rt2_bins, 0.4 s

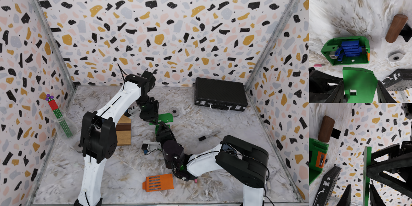R 340 21 146, 98 15 -8, 1 39 92, 28. L 381 52 155, 1 -36 -93, 100 -2 1, 51. Camera -136 88 848, 66 -4 -75, -2 -100 3

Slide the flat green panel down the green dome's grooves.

0 132 129 128 128 128 128 182 128 128 129 128 127 128 226
